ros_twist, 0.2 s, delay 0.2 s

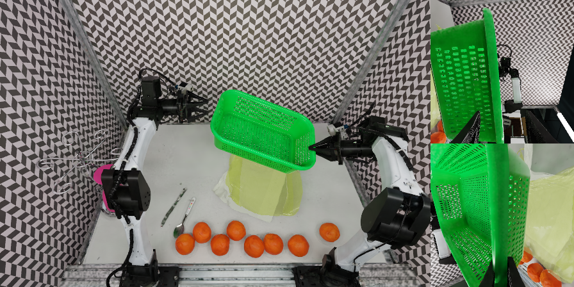R 353 -267 278, 34 81 -47, -14 -45 -88, 11. L 455 111 387, 5 -100 -6, -6 -6 100, 51. Camera -120 67 903, 63 1 -78, 0 -100 -1

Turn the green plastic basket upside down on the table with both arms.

right_twist: {linear: {x: 0.001, y: -0.005, z: 0.000}, angular: {x: -0.02, y: 0.00, z: 0.00}}
right_gripper: {position: 0.000}
left_twist: {linear: {x: 0.000, y: -0.031, z: -0.002}, angular: {x: 0.01, y: -0.02, z: -0.01}}
left_gripper: {position: 0.050}
